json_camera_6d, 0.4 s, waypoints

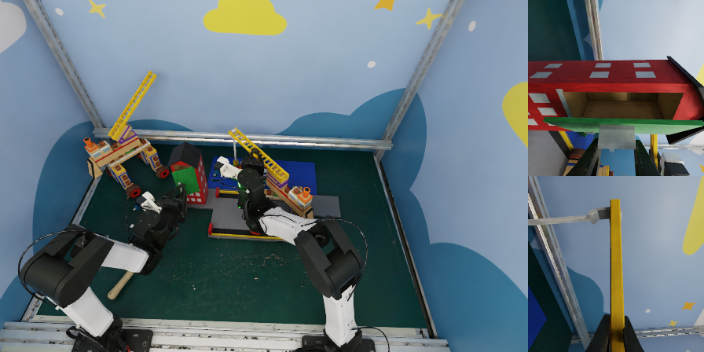R -27 -72 889, 9 -79 60, 6 -60 -80, 10. L -259 45 903, 23 -75 62, 4 -63 -78, 30. Camera 901, 3 -62 -78
{"right": {"position": [-0.027, -0.072, 0.889], "rotation": [-0.994, -0.106, 0.009, 0.057, -0.600, -0.798], "gripper": 0.010}, "left": {"position": [-0.259, 0.045, 0.903], "rotation": [-0.972, -0.202, 0.118, 0.035, -0.627, -0.778], "gripper": 0.030}}

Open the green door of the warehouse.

{"right": {"position": [-0.027, -0.072, 0.889], "rotation": [-0.994, -0.107, 0.009, 0.057, -0.599, -0.799], "gripper": 0.006}, "left": {"position": [-0.243, 0.059, 0.893], "rotation": [-0.988, -0.140, 0.058, 0.043, -0.629, -0.776], "gripper": 0.029}}
